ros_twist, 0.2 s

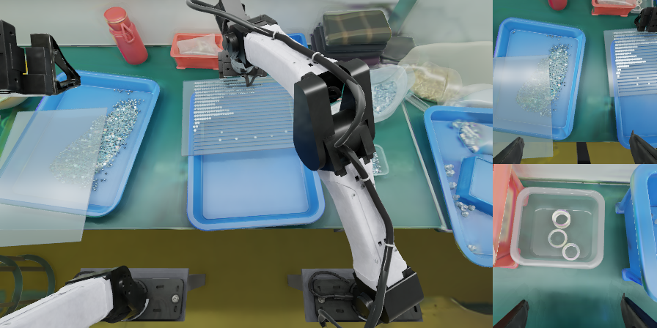R 571 16 29, 54 3 -84, 6 -100 0, 79. L 276 276 311, 49 0 -87, 1 -100 1, 92. Camera 50 1 552, 40 0 -91, 0 -100 0

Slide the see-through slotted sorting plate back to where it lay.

right_twist: {linear: {x: -0.029, y: -0.004, z: -0.006}, angular: {x: -0.02, y: 0.00, z: -0.01}}
right_gripper: {position: 0.080}
left_twist: {linear: {x: 0.000, y: 0.000, z: 0.000}, angular: {x: 0.00, y: 0.00, z: 0.00}}
left_gripper: {position: 0.092}
